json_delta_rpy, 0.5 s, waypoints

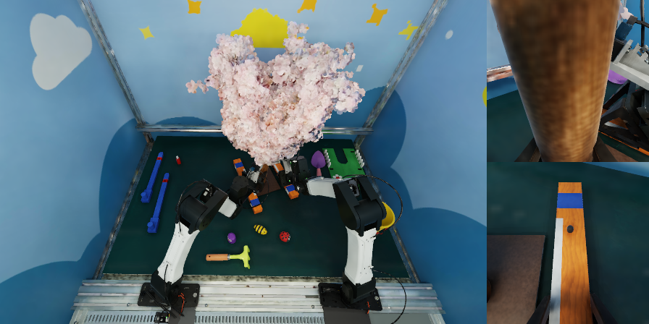R 502 -131 30, 71 26 -65, 35 -94 0, 36. L 471 -28 98, 81 -58 -2, -58 -81 -3, 32. Camera -126 62 870, 64 0 -77, 1 -100 1

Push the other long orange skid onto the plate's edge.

{"right": {"position": {"x": 0.1, "y": 0.0, "z": 0.1}, "grip": 0.00}, "left": {"position": {"x": 0.3, "y": -1.2, "z": -1.2}, "rotation": {"roll": 0.9, "pitch": 0.0, "yaw": -0.1}, "grip": 0.00}}
